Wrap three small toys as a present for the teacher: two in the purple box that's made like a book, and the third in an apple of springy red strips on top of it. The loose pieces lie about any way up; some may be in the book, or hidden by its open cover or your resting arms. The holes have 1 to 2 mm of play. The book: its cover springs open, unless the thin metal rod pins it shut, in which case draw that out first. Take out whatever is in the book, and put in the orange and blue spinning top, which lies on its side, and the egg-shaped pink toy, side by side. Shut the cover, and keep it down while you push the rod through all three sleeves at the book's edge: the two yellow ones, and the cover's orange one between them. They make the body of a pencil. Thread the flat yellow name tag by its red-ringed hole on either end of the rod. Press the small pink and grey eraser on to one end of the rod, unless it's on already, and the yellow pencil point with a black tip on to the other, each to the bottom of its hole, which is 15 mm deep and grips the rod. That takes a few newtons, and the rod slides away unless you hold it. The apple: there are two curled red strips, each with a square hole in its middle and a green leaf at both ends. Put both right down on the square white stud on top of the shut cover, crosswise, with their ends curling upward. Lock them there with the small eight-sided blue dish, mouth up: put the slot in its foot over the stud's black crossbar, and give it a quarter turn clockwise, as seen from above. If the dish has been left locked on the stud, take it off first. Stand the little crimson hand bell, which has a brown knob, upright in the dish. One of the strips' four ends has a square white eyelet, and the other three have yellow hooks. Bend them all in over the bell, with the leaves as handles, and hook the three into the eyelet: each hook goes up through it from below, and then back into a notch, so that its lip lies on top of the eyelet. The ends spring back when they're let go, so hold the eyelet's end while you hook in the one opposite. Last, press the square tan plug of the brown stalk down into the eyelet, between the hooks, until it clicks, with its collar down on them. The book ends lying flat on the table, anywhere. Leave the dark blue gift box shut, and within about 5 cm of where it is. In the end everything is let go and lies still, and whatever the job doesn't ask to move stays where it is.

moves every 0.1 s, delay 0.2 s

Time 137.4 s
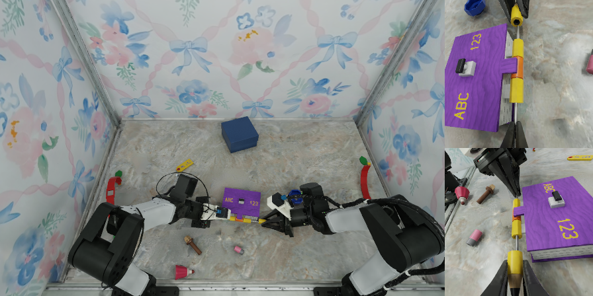C552 R531712336409541503514525596015 L498714341573568511486530406002

R495497500502498502500 L516492496503505496498
R495497500502498502500 L516492496503505497498
R495497500502498502500 L516492496503505497498
R495497500502498502500 L516492497502505497498
R495497500502498502500 L516492497502505497498
R495497500502498502500 L516492496503505496498
R495497500502498502500 L516492496503505496498
R495497500502498502500 L516492496503505496498
R495497500502498502500 L516492496503505496498
R495497500502498502500 L516492496503505496498
R495497500502498502500 L516492496503505496498
R498499501501499501500 L512493498503504497498
R500501501500500500500 L509494499502503497498
L506495500502503498498
L503496500502503498498
L501497500502502499498
L498498500
hold
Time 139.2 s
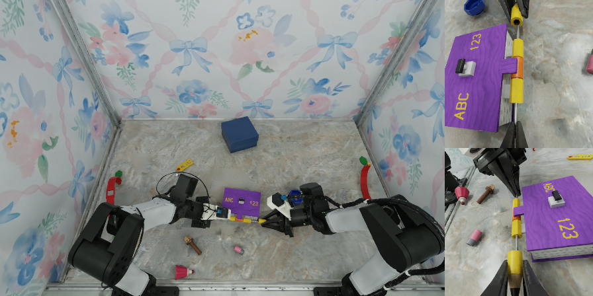C552 R531712336409541503515525596015 L498714341573568511485530406002

L497499500
L496500500501501500498
L496500500
hold
